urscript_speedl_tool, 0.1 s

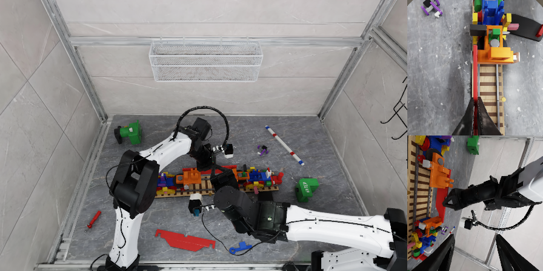R 50 626 357, -30 34 89, -27 -93 26, 64. L 50 792 495, 51 86 3, 7 -1 -100, 6. Camera 888, 1 77 64, 100 -1 0

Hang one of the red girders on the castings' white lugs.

speedl(in_tool([0.000, 0.000, 0.000, 0.00, 0.00, 0.00]), a=5) # right
rq_move(79) # right
speedl(in_tool([-0.012, 0.002, 0.021, -0.03, -0.03, -0.02]), a=5) # left
rq_move(183) # left
